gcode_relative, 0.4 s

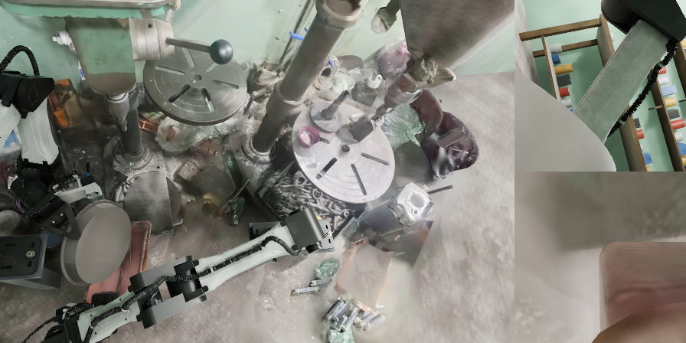R -84 124 70, 33 -6 -94, 94 -4 34, 5. L 51 168 344, -71 -68 19, 5 23 97, 7. Camera -127 -9 1100, 38 -30 -88, -12 -95 27

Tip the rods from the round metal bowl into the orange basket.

T1 G91 G1 X16.3 Y-18.6 Z-4.4 A-0.1 B0.0 C-3.0 S0.0
T2 G91 G1 X8.4 Y-27.6 Z9.9 A13.4 B-8.1 C-2.0 S0.0
